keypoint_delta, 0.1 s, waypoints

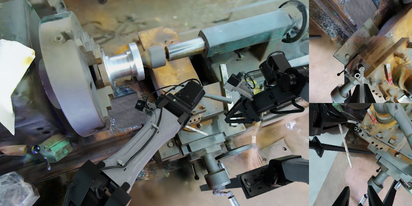R 241 615 230, -68 71 -16, 45 59 67, 29. L 45 668 241, -6 95 29, 38 -25 89, 7. Camera 893, 0 91 41, 100 0 0

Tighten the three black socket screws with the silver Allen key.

R500500500498499497502504503 L500505501499502493505498507
